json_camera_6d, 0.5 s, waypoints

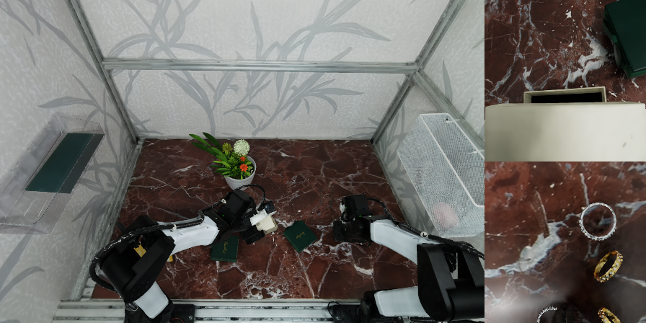R 360 263 916, 3 35 93, 100 8 -6, 3. L 56 205 877, 58 15 80, 38 83 -42, 87. Camera 885, 1 -63 -77
{"right": {"position": [0.360, 0.263, 0.916], "rotation": [0.093, -0.932, 0.351, 0.995, 0.078, -0.057], "gripper": 0.003}, "left": {"position": [0.056, 0.205, 0.877], "rotation": [0.726, -0.545, -0.419, 0.376, 0.825, -0.421], "gripper": 0.087}}

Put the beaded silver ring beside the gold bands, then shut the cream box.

{"right": {"position": [0.359, 0.263, 0.916], "rotation": [0.091, -0.932, 0.350, 0.996, 0.077, -0.054], "gripper": 0.024}, "left": {"position": [0.061, 0.204, 0.878], "rotation": [0.720, -0.551, -0.422, 0.384, 0.823, -0.419], "gripper": 0.085}}
